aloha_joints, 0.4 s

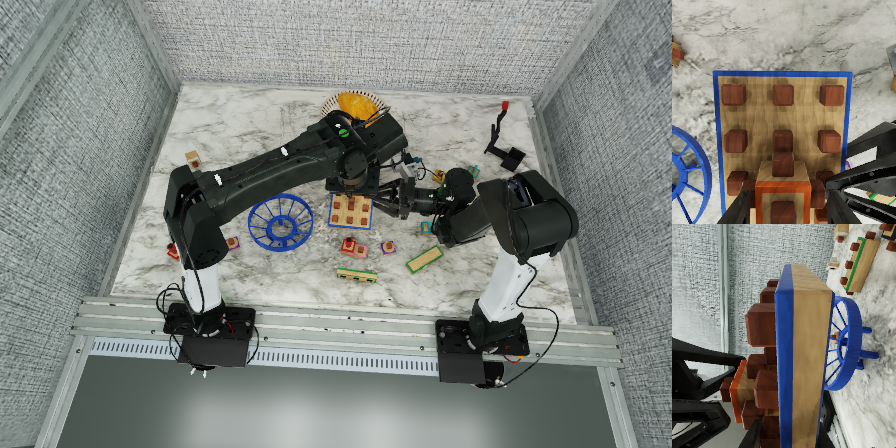R joints 19 107 29 80 -68 85, 272 -45 153, 5 100 0, 12 -1 -99, 27. L joints -55 106 102 -70 -16 -50, 271 -4 198, 39 -6 -92, -6 -100 4, 44. Camera -173 11 865, 46 3 -89, 6 -100 0
[-0.960, 1.841, 1.783, -1.217, -0.288, -0.876, 0.47, 0.323, 1.868, 0.499, 1.400, -1.188, 1.476, 0.29]

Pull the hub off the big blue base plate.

[-0.961, 1.848, 1.787, -1.228, -0.288, -0.877, 0.47, 0.323, 1.862, 0.499, 1.405, -1.189, 1.475, 0.00]
